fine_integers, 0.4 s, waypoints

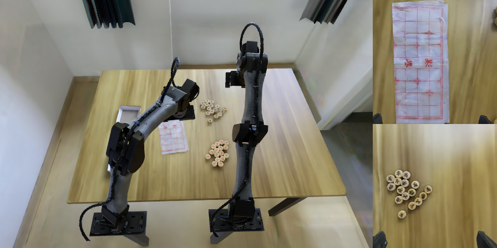R 524 -278 233, 44 -3 -90, -4 -100 1, 92. L 410 -6 156, 39 4 -92, 10 -99 -1, 92. Camera -157 -13 932, 56 -3 -83, -3 -100 2
52426,-27800,23314,30435,-569,6993,9224,40955,-578,15573,-30507,-1561,-6163,9220

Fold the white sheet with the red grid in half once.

47632,-27818,26969,30473,-307,7302,9318,40942,-573,15595,-30513,-1565,-6162,9312
